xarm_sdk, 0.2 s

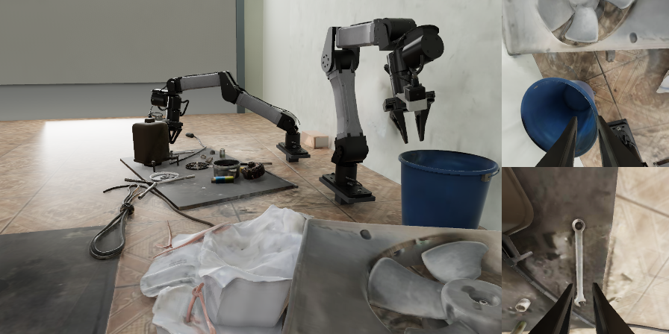R 497 -460 63, 16 3 -99, 31 -95 2, 28. L -28 506 243, -5 36 -93, 91 -37 -19, 29. Camera 506 1255 410, -20 -94 -27, -98 21 0
right.set_servo_cartesian([496.7, -459.8, 63.1, 179.1, -9.1, 18.1])
right.set_gripper_position(255)
left.set_servo_cartesian([-27.5, 506.0, 242.9, -168.3, -18.3, 64.0])
left.set_gripper_position(272)

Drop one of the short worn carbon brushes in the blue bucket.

right.set_servo_cartesian([482.9, -450.1, 104.3, 179.9, -10.2, 18.0])
right.set_gripper_position(265)
left.set_servo_cartesian([16.6, 496.0, 241.0, -172.5, -18.3, 64.2])
left.set_gripper_position(268)
